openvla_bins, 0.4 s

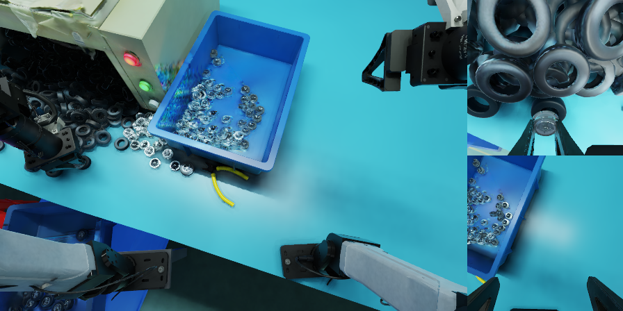R 249 -122 319, -7 -11 99, 100 -4 6, 92. L -404 17 544, 0 40 92, 88 -43 19, 22. Camera 554, 3 -36 -93

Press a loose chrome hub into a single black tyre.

128 128 128 128 128 128 255 128 129 127 127 128 128 44
